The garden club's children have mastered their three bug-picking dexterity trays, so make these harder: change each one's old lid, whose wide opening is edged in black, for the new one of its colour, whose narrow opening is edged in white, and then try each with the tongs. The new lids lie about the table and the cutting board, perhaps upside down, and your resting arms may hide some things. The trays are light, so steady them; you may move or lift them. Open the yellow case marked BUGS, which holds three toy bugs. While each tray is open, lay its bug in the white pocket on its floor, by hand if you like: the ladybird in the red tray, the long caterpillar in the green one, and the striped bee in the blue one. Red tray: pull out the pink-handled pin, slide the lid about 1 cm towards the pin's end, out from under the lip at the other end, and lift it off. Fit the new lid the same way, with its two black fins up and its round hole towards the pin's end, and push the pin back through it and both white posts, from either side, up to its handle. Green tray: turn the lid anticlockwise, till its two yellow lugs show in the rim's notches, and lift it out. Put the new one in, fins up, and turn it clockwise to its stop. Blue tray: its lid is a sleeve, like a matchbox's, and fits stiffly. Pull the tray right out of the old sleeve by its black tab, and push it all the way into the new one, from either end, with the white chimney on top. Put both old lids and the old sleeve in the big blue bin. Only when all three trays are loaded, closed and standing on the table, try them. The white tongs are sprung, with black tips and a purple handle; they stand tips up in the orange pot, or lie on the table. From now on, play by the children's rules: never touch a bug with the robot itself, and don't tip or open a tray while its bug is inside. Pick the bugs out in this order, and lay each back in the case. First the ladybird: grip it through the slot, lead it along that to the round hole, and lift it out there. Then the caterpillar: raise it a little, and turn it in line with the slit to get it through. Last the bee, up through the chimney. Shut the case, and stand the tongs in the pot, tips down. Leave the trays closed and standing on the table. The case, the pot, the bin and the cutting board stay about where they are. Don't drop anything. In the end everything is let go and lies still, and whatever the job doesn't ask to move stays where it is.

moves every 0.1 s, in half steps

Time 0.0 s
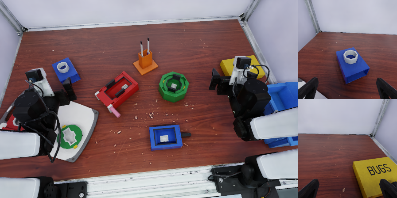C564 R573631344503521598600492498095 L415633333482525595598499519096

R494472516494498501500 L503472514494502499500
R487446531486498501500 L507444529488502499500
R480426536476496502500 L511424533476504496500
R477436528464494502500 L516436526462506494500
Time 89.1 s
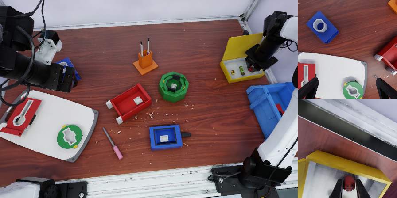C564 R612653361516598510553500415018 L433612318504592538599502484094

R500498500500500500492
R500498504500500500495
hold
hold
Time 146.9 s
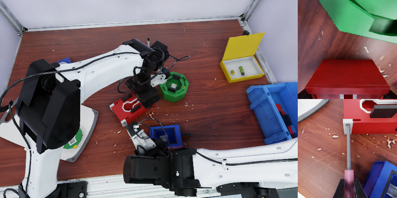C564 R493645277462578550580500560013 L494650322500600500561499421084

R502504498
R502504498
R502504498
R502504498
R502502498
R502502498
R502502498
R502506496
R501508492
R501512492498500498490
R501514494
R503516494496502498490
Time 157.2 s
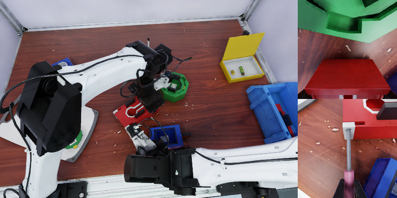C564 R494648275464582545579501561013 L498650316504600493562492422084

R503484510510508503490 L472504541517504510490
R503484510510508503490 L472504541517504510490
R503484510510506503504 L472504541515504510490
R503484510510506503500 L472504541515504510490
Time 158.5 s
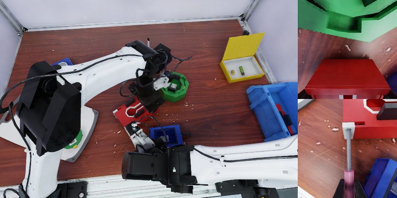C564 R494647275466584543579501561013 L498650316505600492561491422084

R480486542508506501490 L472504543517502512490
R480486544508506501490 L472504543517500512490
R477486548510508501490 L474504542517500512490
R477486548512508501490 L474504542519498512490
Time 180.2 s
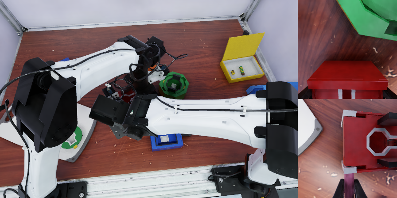C564 R478641298475590537583500556013 L493649326501600504556502417084

R508534477487492491495 L511508465490486503490
R509538475485492490490 L511508465490486503490
R509538475485492490490 L511508465490486503490
R511542471483490488490 L511508465492486503490
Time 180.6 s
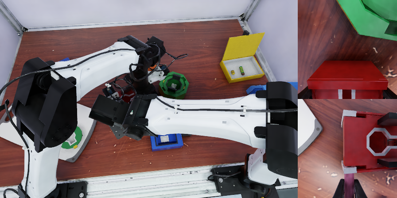C564 R478641298475590537583500556013 L493649326501600504556502417084

R511548467481488488490 L511508465492486503490
R513552465479488486490 L511508465492486503490
R514556461477488486490 L511508465490486503490
R514556461477488486504 L511508465490486503490
R514556461477488486500 L511508465490486503490
R514556461477488486490 L511508467492488503490
R514556463477488486490 L511508465492488503490
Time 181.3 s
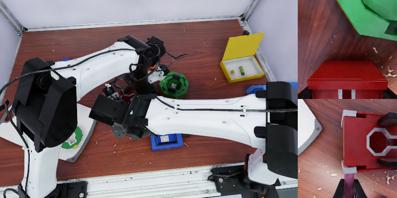C564 R478641298475590537583499556013 L493649326501600504556502417084

R514554463477488486504 L511508465490486503490
R514554463477488486500 L513508465490488503490
R514554463477488488490 L513508465492488503490
R514554463479488488490 L511508467492488503490
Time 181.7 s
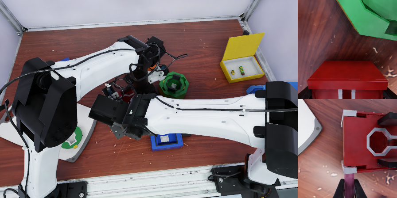C564 R478641298476590537583499556013 L493649326501600504556502418084

R514554463479488488504 L511508465492488503490
R514554463479488488500 L513508465492488503490
R514554463479488488500 L511508465490488503490
R514554463479488488490 L511508465490488503490
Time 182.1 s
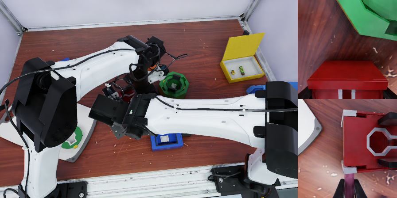C564 R478641298476590537583499556013 L493649326501600504556502418084

R514554463479488488490 L513508465492488503490
R500500500500500500504 L511508465492488503490
L511508467492488503490
L513508465490488503490
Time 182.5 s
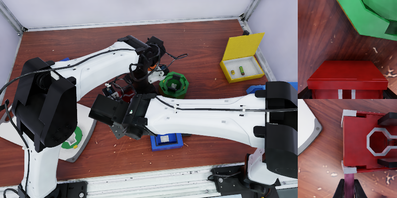C564 R478641298476590536583499556013 L493649326501600504556502418084

R500502498498500500490 L513508465490488503490
R503512492496498498490 L511508465492488503490
R505520486492496495504 L511508467492488503490
R506526478489494493500 L511508465492488503490
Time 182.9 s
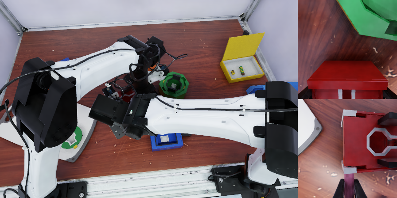C564 R478641298476590536583499556013 L493649326501600504556502418084

R507532475487492493490 L513508465492488503490
R507536471487490493490 L513508465490488503490
R507538469485490490490 L513508465490488503490
R509542465483488490504 L513508465492488503490
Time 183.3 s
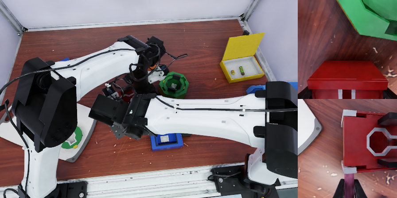C564 R478641298476590536583499556013 L493649326501600504557502418084

R510546463481488488500 L511508465492488503490
R512552459479486488490 L511508465492488503490
R512554457479486488490 L513508465490488503490
R512554457479486488504 L511508465492488503490
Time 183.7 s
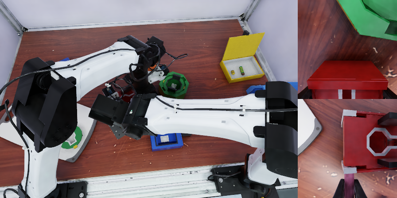C564 R478641298476590536583499556013 L493649326501600504557502418084

R512554457479486488500 L511508465492488503490
R512554457479486488500 L511508465492488503490
R512554457479486488490 L513508465490488503490
R512554457479486488490 L513508465490488503490
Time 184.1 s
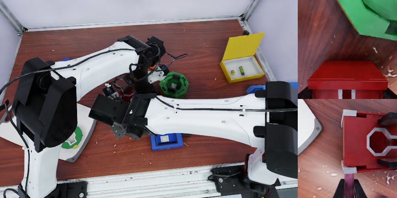C564 R478641298476590536583499556013 L493649326501600504557502418084

R512554457479486488504 L513508465492488503490
R512554457479486488500 L511508465492488503490
R512554457479486488500 L511508467492488503490
R512554457479486488490 L513508465492488503490
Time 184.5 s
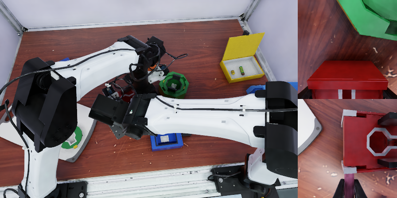C564 R478641298476590536582499557013 L493649326501600504557502418084

R512554457479486488490 L513508465490488503490
R512554457479486488504 L513508465490488503490
R512554457479486488500 L513508465492488501490
R512554457479486488500 L511508467492488503490
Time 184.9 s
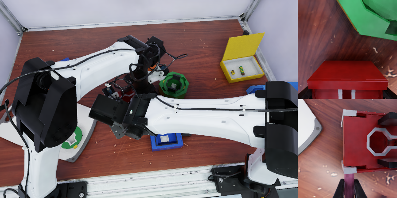C564 R478641298476590536582499557013 L493649326501600504557502418084

R500500500500500500490 L511508467492488503490
L511508467492488503490
R500502498500500500504 L513508465492488503490
L513508465492488503490
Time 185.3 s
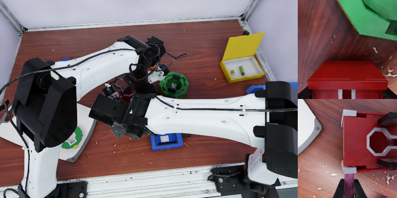C564 R478641298476590536582499557013 L493649326501600504557502418084

R503512492496498498490 L513508465490488503490
R505520486492496495490 L513508465490488501490
R506526478490494495504 L513508465492488501490
R507532473489492493500 L511508467492488503490
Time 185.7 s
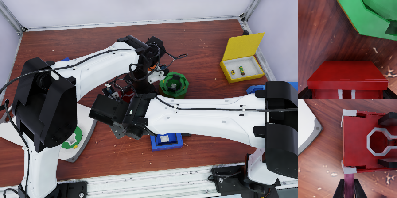C564 R478641298476590536582499557013 L493649326501600504557502418084

R507536469487490493490 L511508465492488503490
R507536469485490490490 L511508465492488503490
R508542465483488490490 L513508465492488503490
R510546461483488490504 L513508465492488503490
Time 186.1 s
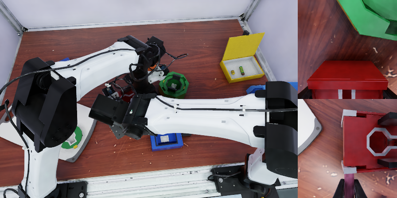C564 R478641298476590536582499557013 L493649326501600504557502418084

R510550459481486488500 L513508465490488503490
R512554457479486488490 L513508465490488501490
R512554457479486488490 L513508465492488503490
R512552457479486488504 L511508467492488503490
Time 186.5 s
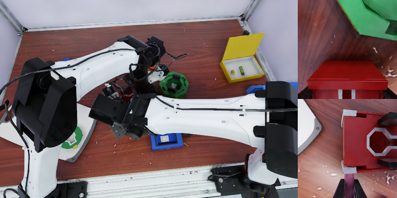C564 R478641298476590536582499557013 L493649326501600504557502418084

R512552457479486488500 L511508467492488503490
R512552457479486488500 L513508465492488503490
R512552457479486488490 L513508465492488503490
R512552457479486488490 L513508465490488501490
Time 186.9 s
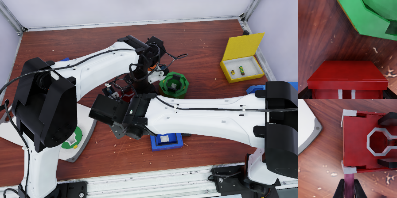C564 R478641298476590536582499557013 L493649326501600504557502418084

R512552457479486488504 L513508465490488501490
R512552457479486488500 L513508465492488503490
R512552457479486488500 L511508465492488503490
R512552457479488488490 L511508467492488503490
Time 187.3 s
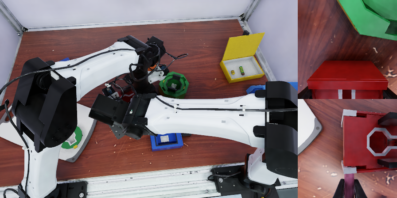C564 R478641298476590536582499557013 L493649326501600504557502418084

R512552457479488488490 L513508465492488503490
R512552457479488488504 L513508465492488503490
R512552457479488488500 L513508465490488501490
R500500500500500500500 L513508465490488501490
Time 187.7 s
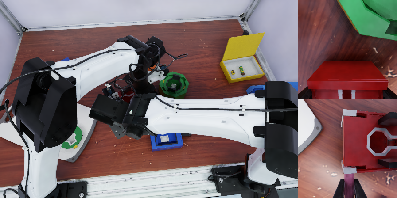C564 R478641298476590536582499557013 L493649326501600504557502418084

R500500500500500500490 L513508465492488503490
L513508467492488503490
L511508467492488503490
R503510492496498498504 L513508465492488503490
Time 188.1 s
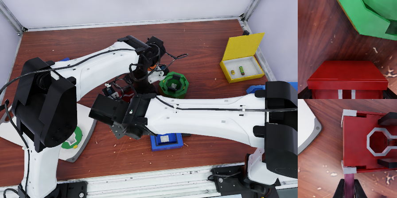C564 R478641298476590536582499557013 L493649326501600503557502418084

R505520486492496495500 L513508465492488503490
R506526478490494495490 L513508465492488503490
R507530475489492493490 L513508465490488501490
R507534471487492493504 L513508465490488501490
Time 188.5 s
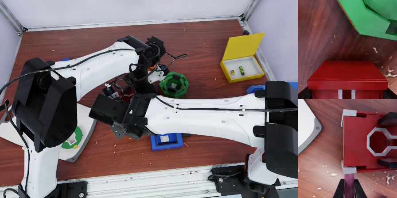C564 R478641298476590536582499557013 L493649326501600503557502418084

R507536469487490493500 L513508465492488503490
R508540465485490490490 L513508467492488503490
R510544463483488490490 L513508467492488503490
R512550459481488488504 L513508465492488503490
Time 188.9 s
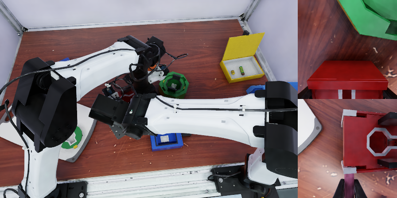C564 R478641298476590536582499557013 L493649326501600503557502418084

R512552457479488488500 L513508465492488501490
R512552457479488488500 L513508465492488501490
R512552457479488488490 L513506465492488503490
R512550459479488488490 L513508467492488503490
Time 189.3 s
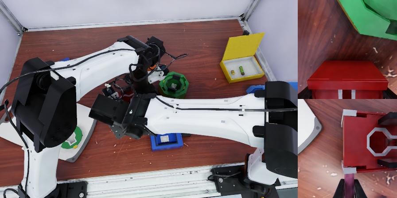C564 R478642298476590536582499557013 L492649326502600504557502418084

R512550459479488488504 L513506467492488503490
R512550457479488488500 L513508465490488503490
R512550457479488488500 L513508467490488503490
R512550457479488488490 L513506467492488503490
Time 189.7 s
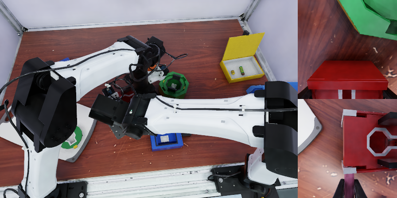C564 R478642298476590536582499557013 L492649326502600504557502418084

R512550459479488488490 L513506467492488503490
R512550459481488488504 L513508467492488503490
R512550459481488488500 L513508467490488503490
R512550459479488488500 L513506465490488503490
